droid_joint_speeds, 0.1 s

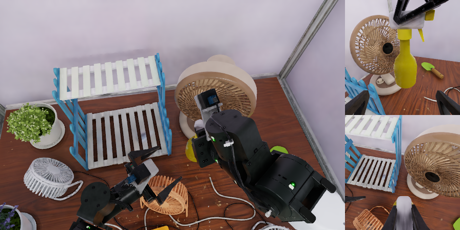R joints 33 90 97 -47 17 12, 392 -107 314, 77 15 -62, 21 -98 2, 18. L joints -31 97 47 49 33 7, 356 -16 220, 44 -90 -2, -89 -43 -11, 92. Camera 161 12 807, 49 -10 -86, -19 -98 1

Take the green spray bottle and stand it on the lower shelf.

[0.00, 0.00, 0.00, 0.00, 0.00, -0.04, 1.00, 0.00, 0.00, 0.00, 0.00, 0.00, 0.00, 0.00]
